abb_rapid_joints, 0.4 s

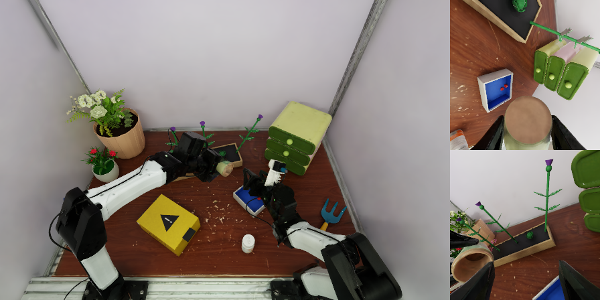R joints 23 74 20 50 1 32, 354 -161 182, 92 36 -13, 24 -81 -54, 73. L joints -38 102 85 -24 13 -91, 372 -39 200, 42 -62 -66, 55 -41 73, 51. Camera -113 -69 877, 64 2 -77, 0 -100 -2
T_ROB_R: MoveAbsJ [22.5,73.6,19.6,50.3,0.8,31.9], vmax, fine, tool0;
T_ROB_R: g_MoveTo 73.2;
T_ROB_L: MoveAbsJ [-38.0,102.1,84.9,-24.4,12.6,-91.3], vmax, fine, tool0;
T_ROB_L: g_MoveTo 51.1;

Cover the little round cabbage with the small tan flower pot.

T_ROB_R: MoveAbsJ [18.2,78.6,24.1,45.9,9.2,23.1], vmax, fine, tool0;
T_ROB_R: g_MoveTo 63.9;
T_ROB_L: MoveAbsJ [-41.5,105.8,84.4,-19.2,-2.1,-81.9], vmax, fine, tool0;
T_ROB_L: g_MoveTo 45.7;
